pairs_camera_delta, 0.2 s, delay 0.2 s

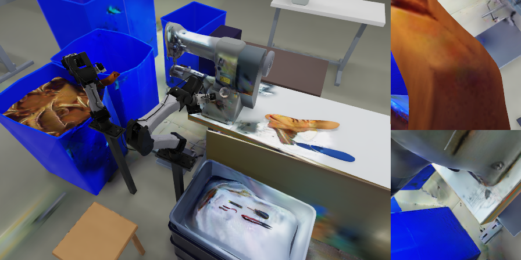R 2 -145 1223, 21 -5 98, 18 98 2, 79. L -578 -284 1460, 46 21 86, 54 71 -46, 63. Camera 1021, 0 -66 -75

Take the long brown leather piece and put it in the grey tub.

R: position x=-14 y=+1 z=+7 rotation rx=-8.9 ry=-1.6 rz=+3.5 grip=+1 | L: position x=+70 y=+18 z=-35 rotation rx=-4.3 ry=+6.7 rz=+3.6 grip=-40
